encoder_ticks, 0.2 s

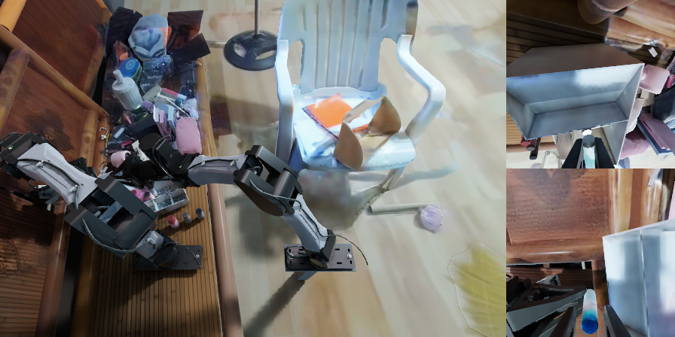R joints 65 123 89 16 -27 81, 188 360 184, -5 96 -28, 1 -28 -96, 27. L joints 57 77 72 -78 14 -57, 160 409 185, 25 -4 -97, 89 40 21, 12. Camera -170 -28 856, 50 0 -87, 0 -100 0
2787,3446,3056,2232,1738,2970,27,2697,2927,2871,1155,2206,1404,12

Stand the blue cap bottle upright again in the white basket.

2787,3446,3056,2232,1738,2969,23,2697,2927,2871,1155,2206,1404,10
